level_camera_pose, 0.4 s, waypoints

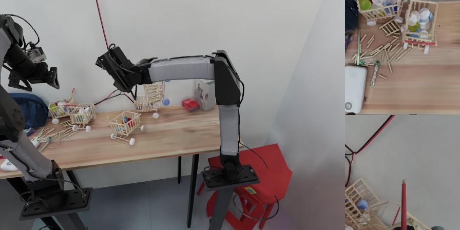R -174 298 702, -14 25 96, 50 -82 28, 6. L -472 309 608, -5 89 45, 99 -1 14, 92. Camera 610, 0 58 81, 100 0 0
R456575426486525596550418528006 L382577402495589545599499514092

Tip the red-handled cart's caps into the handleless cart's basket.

R469567429479522595576442530000
